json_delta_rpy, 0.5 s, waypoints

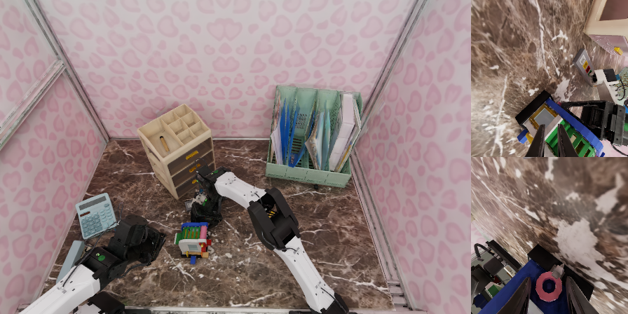R 280 93 40, -46 49 -74, 13 -79 -60, 42. L 221 191 102, 57 -29 -77, 69 -34 64, 15. Camera -103 -57 912, 63 2 -77, 1 -100 -1

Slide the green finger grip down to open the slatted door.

{"right": {"position": {"x": 12.1, "y": -15.0, "z": 20.0}, "rotation": {"roll": 0.0, "pitch": -0.1, "yaw": 0.2}}, "left": {"position": {"x": 0.9, "y": -2.4, "z": 5.1}, "rotation": {"roll": -1.9, "pitch": 6.7, "yaw": 2.3}, "grip": 0.52}}
